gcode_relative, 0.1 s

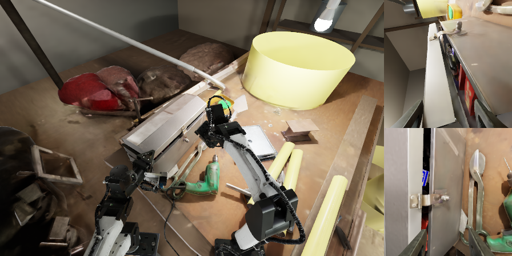R 386 -47 275, 55 33 -76, -38 -71 -59, 50. L 281 165 236, 93 -32 -18, -12 20 -97, 63. Camera -96 -25 846, 68 3 -74, 6 -100 1

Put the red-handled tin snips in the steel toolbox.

T1 G91 G1 X0.0 Y0.0 Z0.0 A0.0 B0.0 C0.0 S50.5
T2 G91 G1 X-4.4 Y1.2 Z1.1 A0.0 B0.0 C0.0 S64.1
